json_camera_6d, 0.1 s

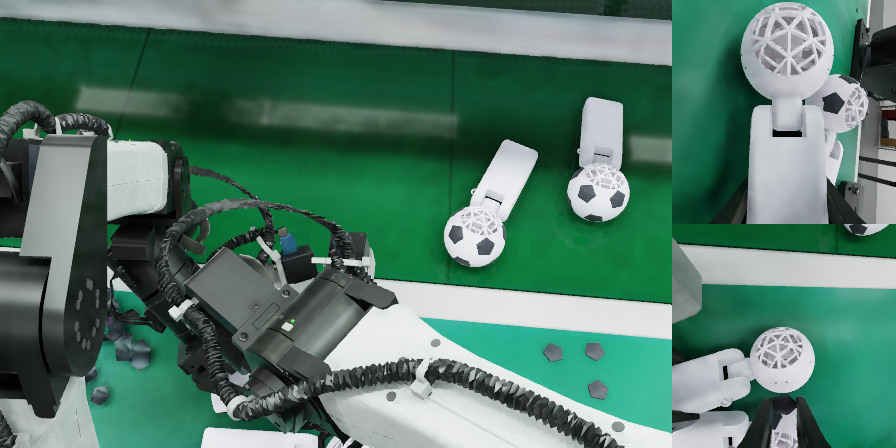R 19 134 642, 19 18 96, 98 0 -20, 17. L -63 152 690, 61 74 28, 17 22 -96, 44. Camera 709, 0 -52 -85
{"right": {"position": [0.019, 0.134, 0.642], "rotation": [0.040, -0.983, 0.180, 0.981, 0.004, -0.196], "gripper": 0.017}, "left": {"position": [-0.063, 0.152, 0.690], "rotation": [0.772, -0.635, -0.015, 0.166, 0.225, -0.960], "gripper": 0.044}}

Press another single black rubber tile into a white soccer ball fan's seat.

{"right": {"position": [0.019, 0.133, 0.642], "rotation": [0.041, -0.983, 0.179, 0.982, 0.007, -0.190], "gripper": 0.000}, "left": {"position": [-0.064, 0.152, 0.693], "rotation": [0.777, -0.630, -0.011, 0.174, 0.231, -0.957], "gripper": 0.000}}
